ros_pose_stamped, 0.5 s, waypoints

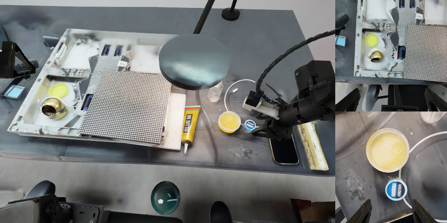R 299 -239 59, 12 39 -91, 93 -36 -3, 60. L 271 362 303, 45 2 -89, 3 -100 -1, 93. Camera 49 9 566, 48 6 -87, 8 -100 -3
right_pose: {position: {x: 0.2993, y: -0.2387, z: 0.0593}, orientation: {x: -0.810, y: -0.548, z: -0.161, w: 0.130}}
right_gripper: {position: 0.0596}
left_pose: {position: {x: 0.2711, y: 0.3617, z: 0.3031}, orientation: {x: -0.973, y: -0.015, z: -0.232, w: 0.007}}
left_gripper: {position: 0.0931}

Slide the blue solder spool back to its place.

right_pose: {position: {x: 0.3105, y: -0.2262, z: 0.0311}, orientation: {x: -0.814, y: -0.542, z: -0.169, w: 0.123}}
right_gripper: {position: 0.0604}
left_pose: {position: {x: 0.2710, y: 0.3617, z: 0.3032}, orientation: {x: -0.973, y: -0.015, z: -0.232, w: 0.007}}
left_gripper: {position: 0.0932}
